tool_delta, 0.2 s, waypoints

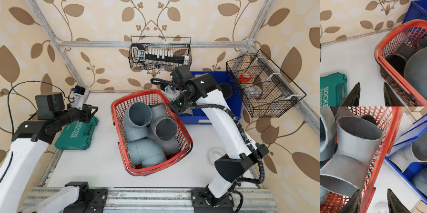R 71 484 386, -19 91 38, 69 -15 71, 40. L -322 483 383, 25 57 79, 95 0 -30, 36. Camera 799, 0 78 63, 100 1 0

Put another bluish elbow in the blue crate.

R561478477499525526501 L500500500500500500499
